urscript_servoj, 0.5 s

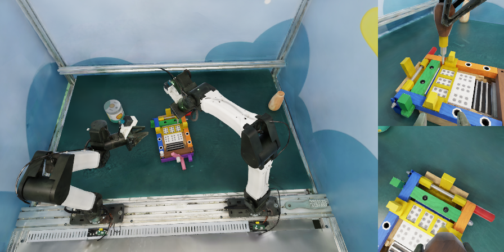R joints 37 106 92 -45 -2 -2, 374 -20 179, 40 34 -85, 64 -77 0, 34. L joints -10 83 21 41 49 16, 301 125 137, 48 -84 -24, -87 -49 0, 27. Camera -196 -40 946, 54 -3 -84, -5 -100 0
servoj([0.6507, 1.8418, 1.6047, -0.7806, -0.0282, -0.0420]) # right
rq_move(161) # right
servoj([-0.1699, 1.4455, 0.3658, 0.7081, 0.8528, 0.2765]) # left
rq_move(179) # left

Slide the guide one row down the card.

servoj([0.6491, 1.8630, 1.5869, -0.7695, -0.0286, -0.0534]) # right
rq_move(192) # right
rq_move(178) # left
